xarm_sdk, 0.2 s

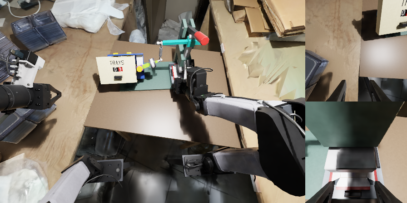R 382 -167 57, 79 1 -61, 1 -100 0, 67. L 241 317 226, 52 -7 -85, -14 -99 0, 38. Camera 32 10 599, 41 -4 -91, -6 -100 1
right.set_servo_cartesian([381.6, -167.3, 56.9, 179.8, -52.1, 0.7])
right.set_gripper_position(617)
left.set_servo_cartesian([241.0, 317.3, 225.9, 179.8, -31.5, -7.9])
left.set_gripper_position(348)

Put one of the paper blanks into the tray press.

right.set_servo_cartesian([366.8, -171.2, 53.4, 179.3, -49.6, 0.5])
right.set_gripper_position(629)
left.set_servo_cartesian([240.9, 317.3, 225.8, 179.9, -31.4, -7.9])
left.set_gripper_position(347)
